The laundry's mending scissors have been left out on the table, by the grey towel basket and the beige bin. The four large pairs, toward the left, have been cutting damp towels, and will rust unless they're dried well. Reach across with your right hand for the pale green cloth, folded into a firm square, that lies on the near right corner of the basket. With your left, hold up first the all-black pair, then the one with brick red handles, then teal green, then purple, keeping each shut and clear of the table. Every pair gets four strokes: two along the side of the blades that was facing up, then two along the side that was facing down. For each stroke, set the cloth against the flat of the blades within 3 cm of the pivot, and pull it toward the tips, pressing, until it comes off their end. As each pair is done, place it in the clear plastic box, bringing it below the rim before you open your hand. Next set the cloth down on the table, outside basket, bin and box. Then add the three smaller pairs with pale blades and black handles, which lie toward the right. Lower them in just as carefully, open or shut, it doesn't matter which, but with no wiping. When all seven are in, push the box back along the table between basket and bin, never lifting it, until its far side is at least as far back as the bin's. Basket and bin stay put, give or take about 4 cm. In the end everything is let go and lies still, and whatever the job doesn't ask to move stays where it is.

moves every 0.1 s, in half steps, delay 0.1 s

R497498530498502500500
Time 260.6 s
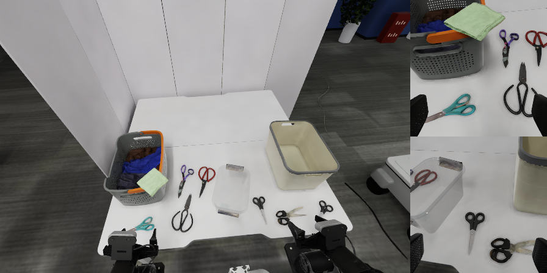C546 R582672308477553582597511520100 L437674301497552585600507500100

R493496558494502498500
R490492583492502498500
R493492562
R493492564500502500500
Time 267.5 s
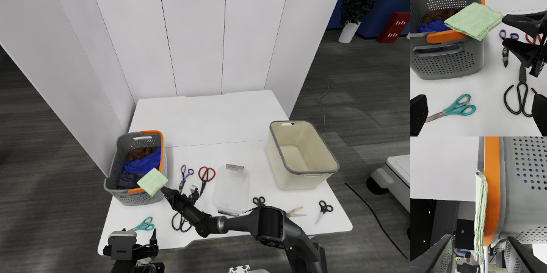C546 R449685346422503562502600498043 L437674301497552585600507500100

R467502527502500498489
R469502521502500498493
R477502515500500498495
R485502513
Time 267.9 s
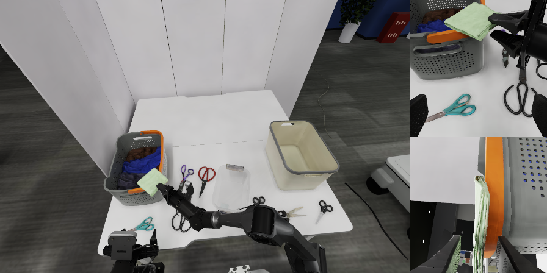C546 R443685350421503561502600499031 L437674301497552585600507500100

R492500508500500498487
R498500506500502500488
R502500504500502500476
R502498502498502500481
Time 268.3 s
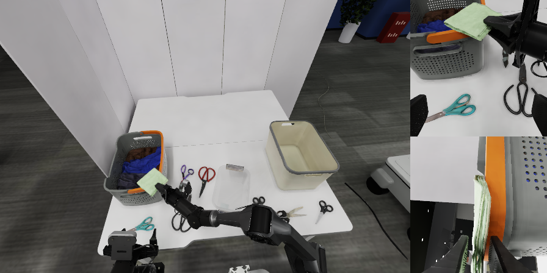C546 R442685351421503561502600499009 L437674301497552585600507500100

R502500502498502500492 L498514510484500499500
R502500502498502500493 L499526520468500497500
R506474502500500500493 L499536526458500496500
R508448504 L497536526454500496500
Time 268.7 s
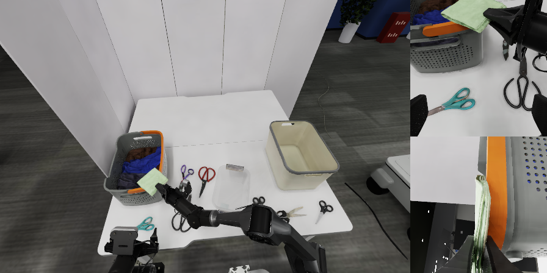C546 R442685351421503562503600499008 L437677303497564577600506498100

R529436513506494494493 L497534524458500496500
R551430524514490489493 L497530522462498496500
R563436529517488487493 L497528520466498498500
R569448529517488487493 L501528522468500495500
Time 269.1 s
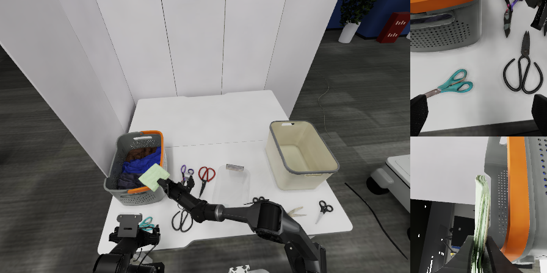C546 R449675354419505558508600503007 L436683307497579561600505499100

R571454523517488485493 L507528524470504493500
R573456519517486485493 L513528527472506493500
R551466512514490489493 L509518520480504495500
R552466510514492489493 L519520529482504495489
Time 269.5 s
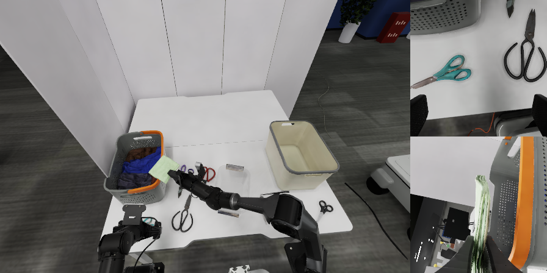C546 R460668359416506554515598513007 L437688310500589546600502496100

R560466509515492487493 L528524537478506495489
R573464513517492485493 L534530547476506493494
R555468512514494491493 L522520535484504497500
R556468509514496491493 L532524537484506499489
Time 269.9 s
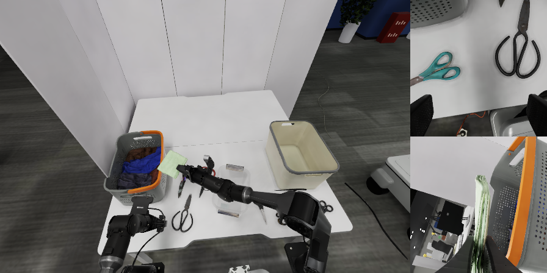C546 R470663362414508551522595522007 L442692316504594534600499492089

R562468507515496487493 L546530542482508499489
R575464511517496485493 L556536552478510499494
R556470507514498489493 L542526538486506499500
R556470505514498489493 L544528536486506501490
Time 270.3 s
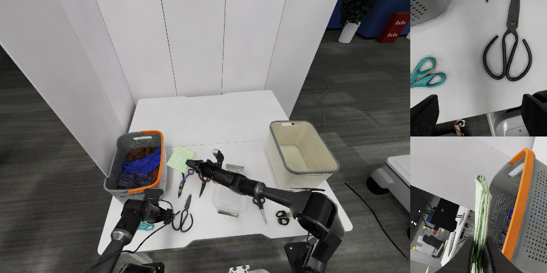C546 R480658365414509550528591531007 L449698322506597522599497486079

R564470505513500487493 L550534536484506501490
R576466509517500485493 L560542543482508503495
R556474505514500489493 L543532532488506503500
R556474503514502489493 L541534532490504502489
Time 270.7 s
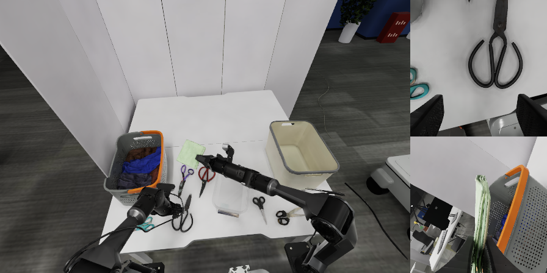C546 R491652367415511551534586539007 L458703328506599513598496482069

R564472503515502487493 L546540536488504505489
R578466507517504485493 L554548544486506507495
R558474503513502487493 L539536532490506504500
R530488499506502494493 L530536535490504504489
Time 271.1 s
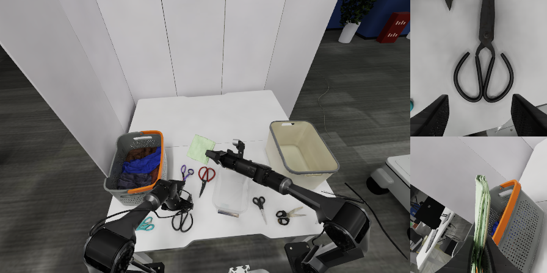C546 R501647368416512554540579546007 L465710333504600506598497479059

R510498496 L524540539490504506489
R504502496 L524542541490504506495
R502500496 L519538533492504506500
R502500496 L513534521496502504500
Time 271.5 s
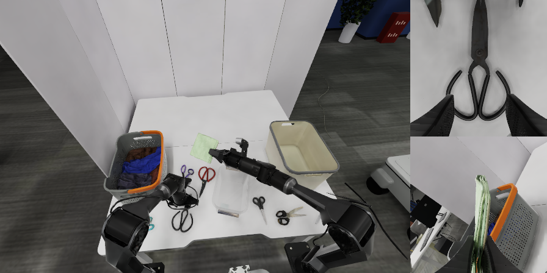C546 R502647368417512554541578546007 L468716340501600500597499477049

R502500494 L507532512
R502498494 L502530508
R500498496 L502526506
L500524502
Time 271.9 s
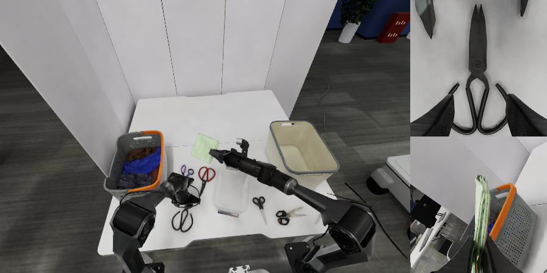C546 R503647368417512554542578546007 L469720342500600500597500477049

L500524500
L498524498
L498524498496500502500
L498520496
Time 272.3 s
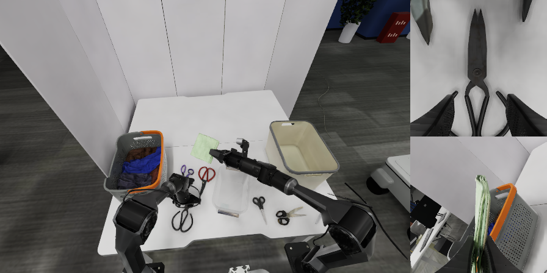C546 R503647368417512554542579546007 L470723343500600501597500477049

L498514494
L498508496
L498506496
L498506496
L498506496
L498506496
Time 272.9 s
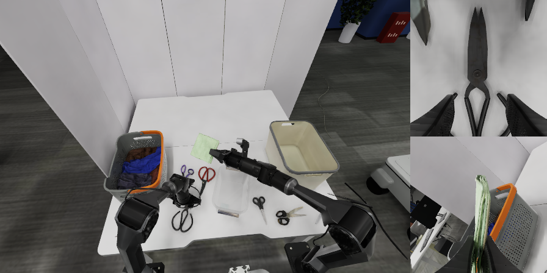C546 R503647368417512554542579546007 L470724343500600500597500477049

L498504496
L498502498
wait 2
L500506500
L500512502
L500512502
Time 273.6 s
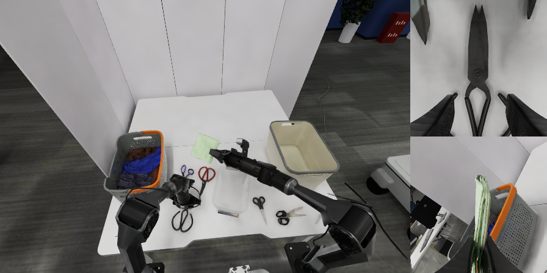C546 R503647368417512554542579546007 L469725342499600499597500477049

L498514502
L498514504
L500514504
L500514504
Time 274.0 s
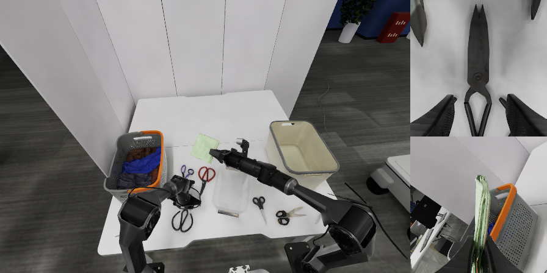C546 R503647368417512554542579546007 L470728343499600499597500477049

L498514504
L498512504
L498512504
L498514504
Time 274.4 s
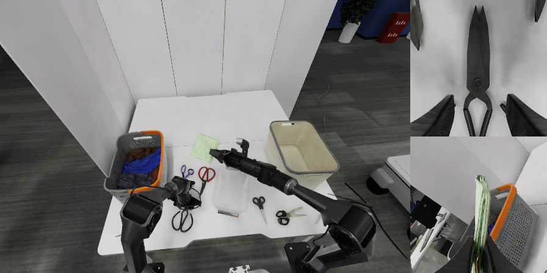C546 R503647368417512554542579546007 L470730343499600499597501477049

L498514504
L500514504
L500514502
L498516502
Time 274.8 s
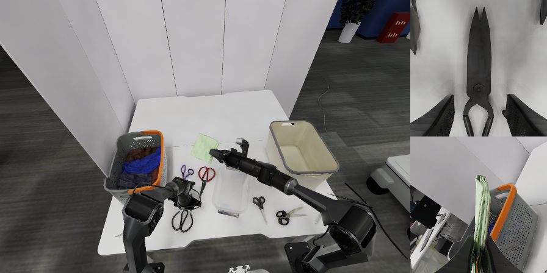C546 R503647368417512554542579546007 L470733343499600499597501477049

L498516500
L500516502
L500516502
L500516502
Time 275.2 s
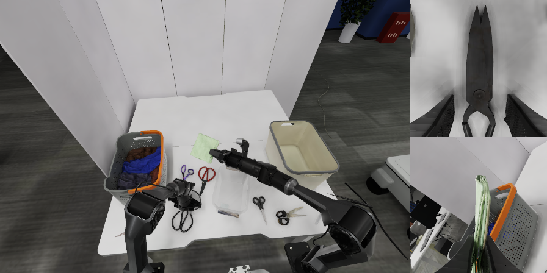C546 R503647368417512554542579546007 L469735343499600499597501477049

L500500500
hold
L500500500
L500498498
L500496498
L498496498
L498500500
L496502500
L498502500500500500488
L498504500500500500488
